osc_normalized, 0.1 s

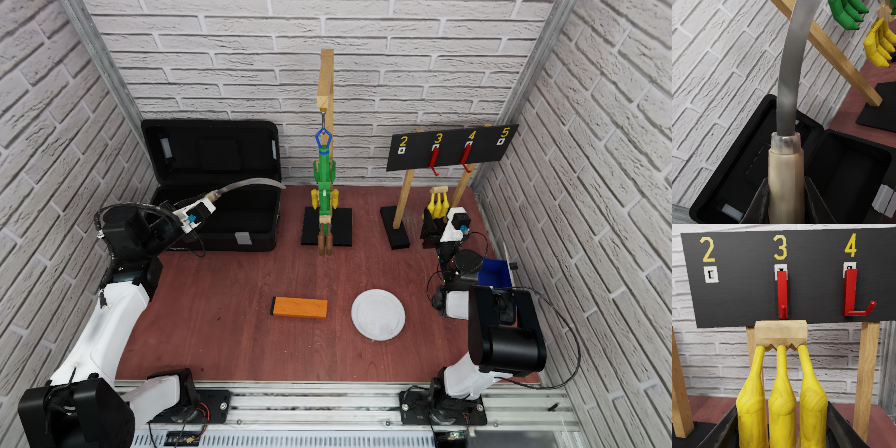R 418 -315 253, 96 12 24, 13 -99 -3, 57. L 375 261 331, 87 -48 -10, -38 -53 -75, 22. Camera -140 -39 904, 62 -1 -79, 0 -100 1

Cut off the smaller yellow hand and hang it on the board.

[0.002, 0.001, -0.002, 0.000, 0.000, 0.000, 0.02, -0.015, -0.033, -0.130, -0.003, 0.019, 0.014, 1.00]
